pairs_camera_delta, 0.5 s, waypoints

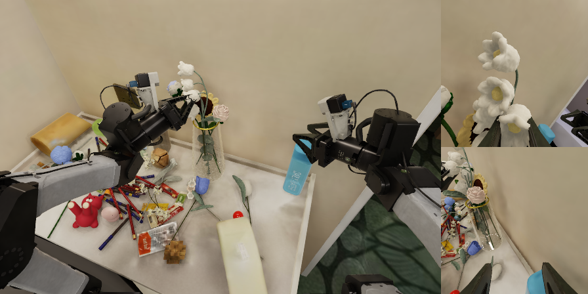R 205 -34 605, -59 -37 72, 79 -43 43, 55. L -78 -123 630, 72 -63 31, 50 15 -85, 26. Camera 704, 0 -68 -73

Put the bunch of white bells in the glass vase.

R: position x=+0 y=+0 z=+0 rotation rx=-0.1 ry=+0.0 rz=+0.0 grip=+1 | L: position x=+1 y=+11 z=+16 rotation rx=-2.3 ry=-0.6 rz=+0.7 grip=-6
